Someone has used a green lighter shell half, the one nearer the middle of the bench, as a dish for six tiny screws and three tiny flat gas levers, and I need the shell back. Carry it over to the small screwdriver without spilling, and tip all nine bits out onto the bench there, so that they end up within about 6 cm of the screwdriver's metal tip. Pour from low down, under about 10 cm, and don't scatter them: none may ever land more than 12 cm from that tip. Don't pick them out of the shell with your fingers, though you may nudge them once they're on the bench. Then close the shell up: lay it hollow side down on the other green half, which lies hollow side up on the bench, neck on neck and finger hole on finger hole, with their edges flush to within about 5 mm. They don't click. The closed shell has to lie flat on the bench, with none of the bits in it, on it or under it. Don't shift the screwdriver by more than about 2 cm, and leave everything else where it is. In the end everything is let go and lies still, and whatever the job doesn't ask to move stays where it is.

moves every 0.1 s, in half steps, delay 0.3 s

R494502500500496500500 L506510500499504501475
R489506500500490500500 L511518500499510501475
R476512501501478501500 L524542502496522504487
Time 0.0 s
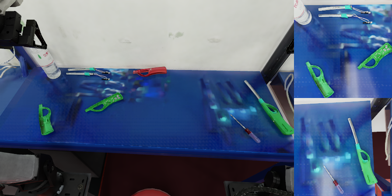C552 R596565335504588547600500492093 L420566345505587549600499492093

R462518501503466503500 L535554505497536506500
R449518499507456504500 L545562509498546507500
R442516500510452504500 L548560512501550507500
R453506500510462504500 L536536515507538504500
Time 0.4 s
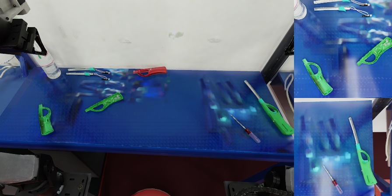C552 R596567335502588547600500496093 L422572344507590543599498487069

R452506502510460504500 L538536516507540504500
R450510503508458506500 L541540516506542503500
R456510501507464504500 L539534512504536501500
R453510500507462504500 L541542514501540501500
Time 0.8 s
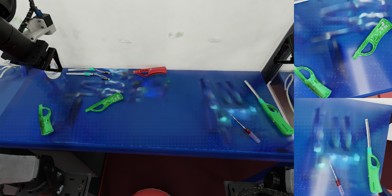C552 R590570335492588548599500515093 L427584343512593535595500468069

R448510500508458506500 L544550516501542501500
R453508498506464506500 L538546513501536501500
R452508496507462507500 L541552514499540501500
R451510498507460507500 L542552515499542501500
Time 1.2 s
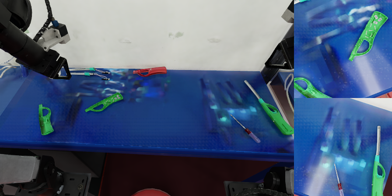C552 R585573336484587547595501532093 L432591344516594531588501452069

R455510496506466506500 L538546513500536500500
R452510496506464506500 L538546511499534501500
R455508496506464506500 L535538511501532499500
R455510496504464507500 L535538511500532500500
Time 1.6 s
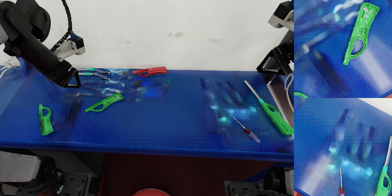C552 R579575336475586545588501547093 L437600345519595524577501437069

R465508495504474507500 L525528509500524497500
R466510497501474507500 L524522508500520497500
R465512495501476507500 L523518506500518497500
R463510496501474507500 L525520503500518497500
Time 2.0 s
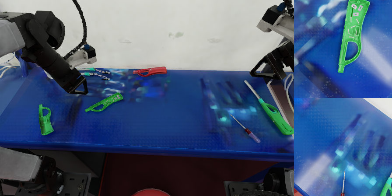C552 R575577335468585543580499560093 L441607345520596518568500427069

R468512495500476508500 L523520503497518497500
R469510497500478508500 L518516502499514496500
R470512495498478507500 L517514503499512496500
R469512494498478507500 L517510500500512497500
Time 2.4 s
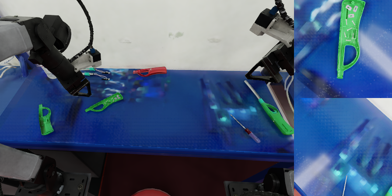C552 R572578335464584541573498568093 L443610346520597516563500422069

R472512494498482507500 L517508500500510497500
R473510492497484508500 L514506500499508496500
R477506494497488508500 L511504500499506496500
R480504494496492507500 L510504499499506496500
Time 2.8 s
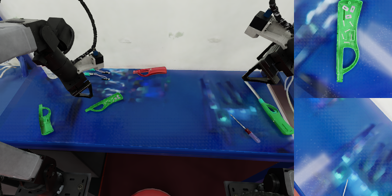C552 R569579336461583538567498574093 L444612346520597515559500420069

R483504494496494507500 L510502499499504496500
R485504493496494507500 L510502499499504496500
R487504493496496507500 L510502499499504496500
R487504493496496507500 L510502499499504496500
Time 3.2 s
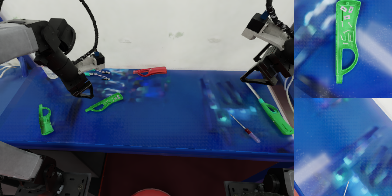C552 R568580336459583537564498577093 L444613346520597515559500419069

R487504493496496507500 L510502499499504496500
R487504493496496507500 L510502499500504494500
R487504493496496507500 L508502500
R487504493496496507500 L507502499
R487504493496496507500 L506500500
R489504494496496507500 L504500499
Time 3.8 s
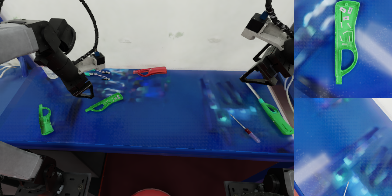C552 R568580336459583537564497577093 L445613346521597515558499419069

R492502494496498504500
R494502494
R496502493
R497502494
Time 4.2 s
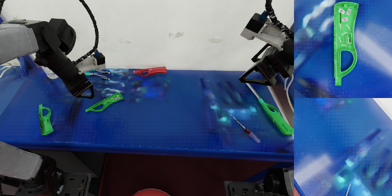C552 R567580335457582536563499578093 L445613346522596515558499418069

R497502494
R497502494
R497502494
R497502494
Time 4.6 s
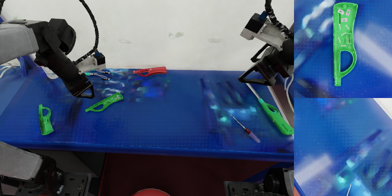C552 R567580336456582536563499578093 L446613346523596515557499418069

R497502494
R497502494
hold
hold
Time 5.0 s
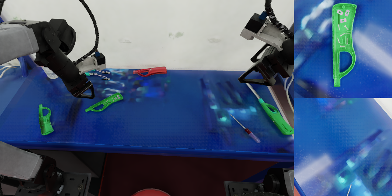C552 R566580335456582536563500578093 L446613346523596514557499418069

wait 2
L501512501
L506522503
L511550506503500497500
L517570512506500494500
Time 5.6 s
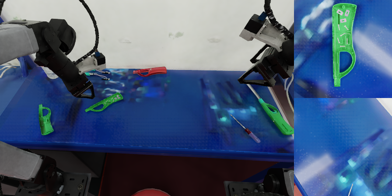C552 R566581335456583535562500578093 L446613346523596514557499418069

L514560514506500494500
L517554523509498492500
L518544530511498492500
L515546524510498493500
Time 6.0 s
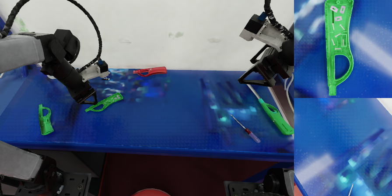C552 R566581335456583535563501578093 L447622345524596513556497417069

L514542520507498493500
L510534519507496496500
L508526517507496496500
L507522516504496496500
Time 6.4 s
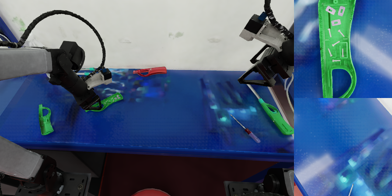C552 R566581335456583535563501578093 L448630346526595515555498417069

L505520511
L504518510
L503518506
L503516506
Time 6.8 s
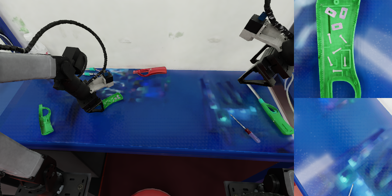C552 R566581335456583535563501578093 L449635347528595517555499416069

L501514504
L501512504
L501508504
L501508504
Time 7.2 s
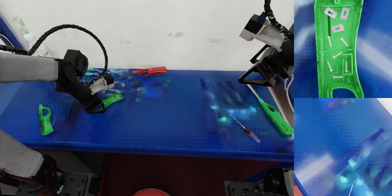C552 R566581335456583535563501578093 L449637348528594518555499416069

L500506503
L501504501
L500504500
L500504500
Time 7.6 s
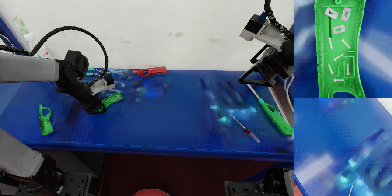C552 R566581335456583535563501578093 L450638348528594518555500416069

L500504500
L500504500
L500504500
hold
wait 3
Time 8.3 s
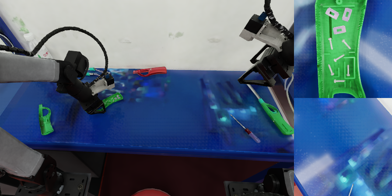C552 R566581335456583535563501578093 L450638348529594518556499417069

hold
L500500500500500500495
L500500500500500500495
L500500500500500500490
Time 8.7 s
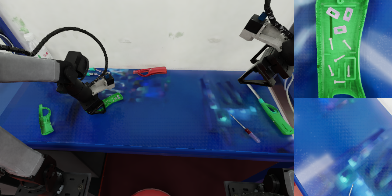C552 R566581335456583535563501578093 L450639348529594518556499417069

L500500500500500500490
L500500500500500500490
L500500500500500500490
L500500500500500500490
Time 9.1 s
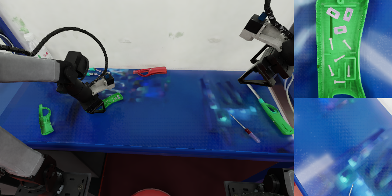C552 R566581335456583535563501578093 L450639348529594518557499418058

L500500500500500500490
L500500500500500500490
L500500500501500501490
L500500500501500501495
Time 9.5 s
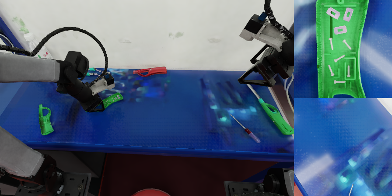C552 R566581335456583535563501578093 L450639348529594518557499418044

L500500500500500500495
L500486500499500501495
L499472499499500501505
L521448496499508501500
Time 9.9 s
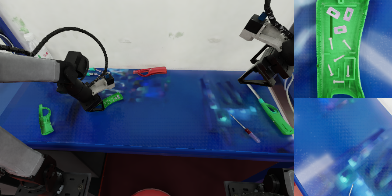C552 R566581335456583535563501578093 L450639348529594518557499418042

L544426497501516501500
L571428496506524500500
L579444490506528500500
L574464484501526501500
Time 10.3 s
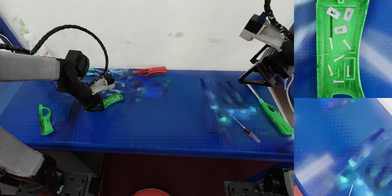C552 R566581335456583535563501578093 L451637347529595516555497417042

L575474486500526503500
L579480493500526503500
L577486493500526503500
L577488493501526501500
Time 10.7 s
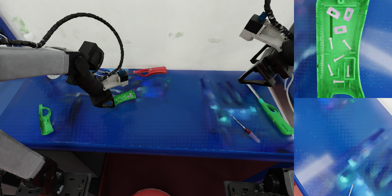C552 R566581335456583535563501578093 L464629346532594513541499409042

L579486493501528501500
L578486494503528500500
L584488495503530500500
L584488492503532500500
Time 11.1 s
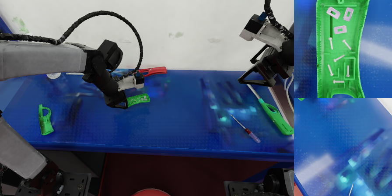C552 R566581335456583535563501578093 L478629344533594507527498404042

L581488492503532500500
L582488490503532500500
L584490489503534500500
L581492489501534501500
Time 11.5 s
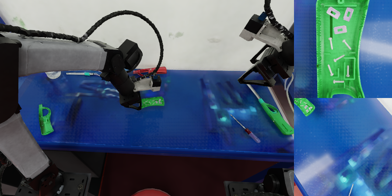C552 R566581335456583535563501578093 L491629343533594502512498401042

L582494487500534500500
L581496486500534500500
L572496486500532500500
L568502484500532500500
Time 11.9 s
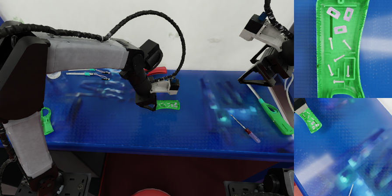C552 R566581335456583535563501578093 L505629342533594497497498400042

L558504486500528500500
L547504488501524501500
L533512491501518501500
L520516492500514500500
